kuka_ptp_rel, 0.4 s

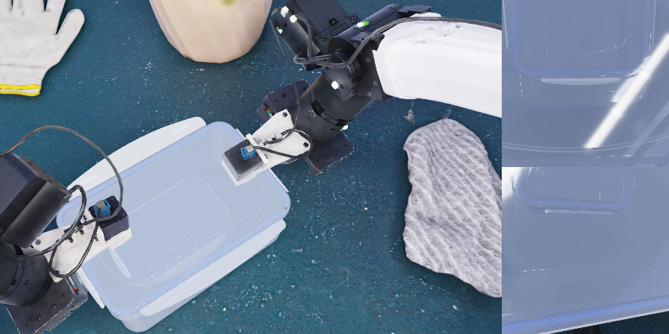R joints 42 104 69 -38 -19 -90, 271 -27 67, 2 42 -91, 78 57 27, 0. L joints -40 42 24 -52 5 18, 106 195 53, 19 -27 -94, -81 -58 0, 0. Camera -129 -3 731, 50 1 -86, 2 -100 0

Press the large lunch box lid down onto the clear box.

R: PTP_REL {A1 1.02, A2 -6.76, A3 3.40, A4 -10.03, A5 2.89, A6 -2.60}
L: PTP_REL {A1 14.61, A2 3.73, A3 12.33, A4 -12.36, A5 7.59, A6 18.68}
